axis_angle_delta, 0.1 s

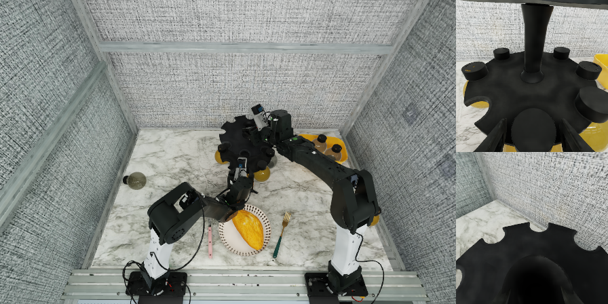R 519 -18 252, 70 60 -39, 65 -76 -1, 38. L 404 1 121, 96 -17 -23, -16 -99 5, 55. Camera -126 66 888, 63 0 -77, 0 -100 0

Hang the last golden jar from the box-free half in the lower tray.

right gripper: 3.2
left position: -0.7 0.2 0.2; rotation: 0.09 0.85 0.53 0.6; gripper: 9.3
